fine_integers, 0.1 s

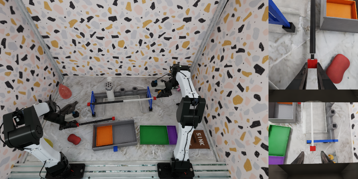R 412 -227 185, 3 57 -82, 99 10 11, 45. L 261 313 49, 7 -57 -82, -98 -19 5, 22. Camera -128 -58 873, 64 -2 -77, -1 -100 1
41245,-22739,18471,-17677,-20249,-6671,4529,26097,31255,4895,20601,-16763,6025,2163

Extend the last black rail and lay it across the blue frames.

41260,-22739,18468,-17681,-20248,-6676,4580,26559,31584,5886,20696,-17022,6300,40
